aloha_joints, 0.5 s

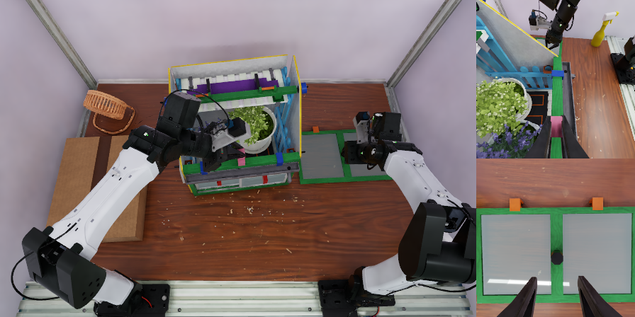R joints -9 97 63 -29 -5 -9, 398 -348 80, 47 1 -88, 3 -100 0, 50. L joints -28 94 86 -42 43 40, 317 5 254, 9 -82 -56, -99 -11 -1, 12. Camera 9 11 875, 42 0 -91, -2 -100 -1
[-0.484, 1.643, 1.510, -0.725, 0.743, 0.692, 0.12, -0.157, 1.689, 1.102, -0.503, -0.085, -0.151, 0.54]

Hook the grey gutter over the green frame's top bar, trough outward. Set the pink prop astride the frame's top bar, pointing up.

[-0.495, 1.637, 1.482, -0.696, 0.734, 0.677, 0.00, -0.157, 1.689, 1.102, -0.502, -0.085, -0.151, 0.54]
